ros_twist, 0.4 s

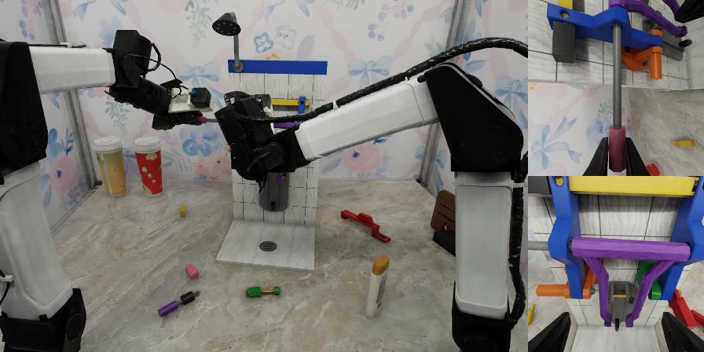R 367 -7 247, 96 -17 -22, -16 -99 3, 85. L 436 155 303, 61 -62 -50, -56 11 -82, 14. Camera -317 18 484, 92 -2 -40, -2 -100 1

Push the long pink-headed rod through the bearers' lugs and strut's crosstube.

right_twist: {linear: {x: -0.017, y: 0.003, z: 0.003}, angular: {x: 0.00, y: 0.00, z: 0.00}}
right_gripper: {position: 0.086}
left_twist: {linear: {x: 0.000, y: 0.000, z: 0.000}, angular: {x: 0.00, y: 0.00, z: 0.00}}
left_gripper: {position: 0.000}
